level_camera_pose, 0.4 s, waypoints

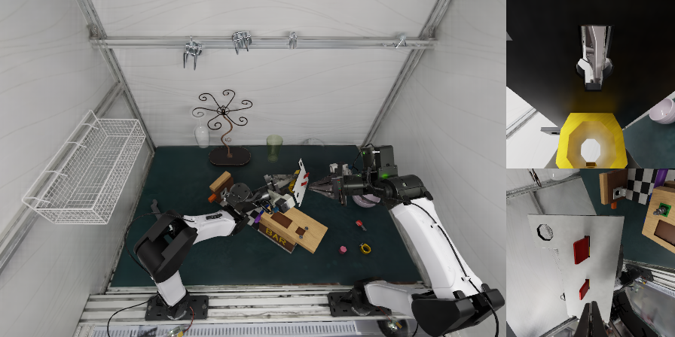R 184 537 386, -89 39 21, 29 88 -38, 0. L 143 568 427, 91 -30 28, 40 81 -42, 32. Camera 887, 1 76 65, 100 -1 0
R546634346411539521529588462000 L536642357591470528540581458032

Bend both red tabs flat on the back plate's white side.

R543632351411540523529587460000 L536642357591470530541581458000
